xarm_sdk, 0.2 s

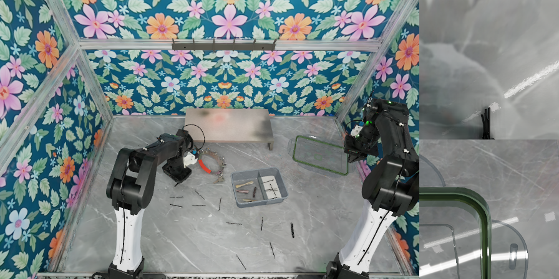R 384 -441 155, -3 1 -100, -34 -94 0, 1. L 374 195 13, -1 1 -100, -62 -79 0, 3. Camera -117 69 886, 63 0 -78, 0 -100 0
right.set_servo_cartesian([383.8, -441.0, 154.9, 179.9, 1.5, -19.8])
right.set_gripper_position(10)
left.set_servo_cartesian([374.4, 194.7, 13.4, -179.9, 1.0, -38.0])
left.set_gripper_position(25)

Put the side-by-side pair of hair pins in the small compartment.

right.set_servo_cartesian([383.8, -441.0, 155.0, 179.8, 1.5, -19.7])
right.set_gripper_position(0)
left.set_servo_cartesian([373.4, 188.4, 58.2, -180.6, -0.9, -19.8])
left.set_gripper_position(0)
